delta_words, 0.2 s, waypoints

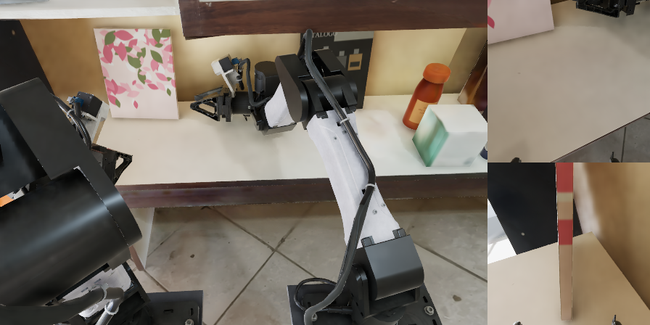R -119 504 688, -100 1 8, 8 28 96, 52. L -244 439 438, 34 54 77, 92 -2 -39, 52. Camera 550, -1 72 69, 100 1 0

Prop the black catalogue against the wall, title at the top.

R right 3 up 13 away 2 tipaway 2 open 1 L away 1 tipaway 0 open 1
